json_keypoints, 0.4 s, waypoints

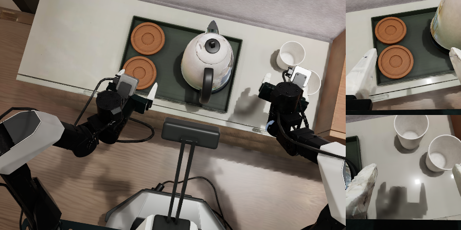R 446 -245 455, 75 -17 -64, -23 -97 -1, 94. L 378 148 489, 84 -20 -50, -23 -97 -1, 89. Camera 129 13 1596, 16 3 -99, 17 -99 0
{"right": {"points": [356.3, -224.7, 532.8, 458.9, -189.7, 456.1, 432.6, -300.4, 454.8]}, "left": {"points": [277.0, 172.4, 549.7, 365.0, 95.2, 489.0, 390.7, 201.6, 489.6]}}

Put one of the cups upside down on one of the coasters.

{"right": {"points": [358.4, -277.0, 493.3, 466.2, -253.6, 416.6, 422.5, -366.4, 416.2]}, "left": {"points": [277.0, 172.6, 549.8, 365.0, 95.3, 489.1, 390.7, 201.9, 489.7]}}
